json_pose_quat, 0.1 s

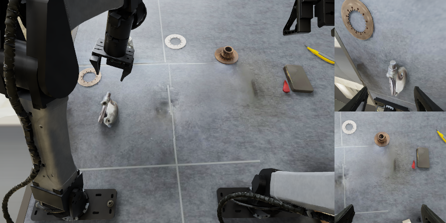R 276 -281 311, 47 -1 -88, -3 -100 0, 93. L 344 167 106, -13 34 -93, -9 -94 -33, 67. Camera -43 9 554, 50 -2 -87, -1 -100 1
{"right": {"position": [0.276, -0.281, 0.311], "rotation": [0.004, 0.971, -0.013, 0.240], "gripper": 0.093}, "left": {"position": [0.344, 0.167, 0.106], "rotation": [0.169, -0.983, 0.033, 0.070], "gripper": 0.067}}

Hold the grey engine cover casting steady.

{"left": {"position": [0.339, 0.174, 0.102], "rotation": [0.192, -0.977, 0.030, 0.087]}}
